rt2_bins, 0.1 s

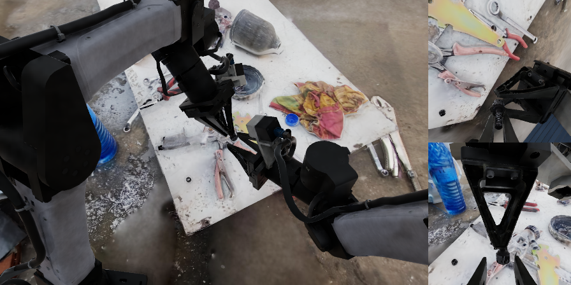R 292 -5 108, 57 80 -18, 81 -58 -3, 28. L 307 18 132, -38 -52 -76, -26 -73 63, 9. Camera 54 -7 562, 46 10 -88, 11 -99 -5

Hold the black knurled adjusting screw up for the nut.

0 129 127 128 126 128 128 255 128 128 128 129 129 128 249
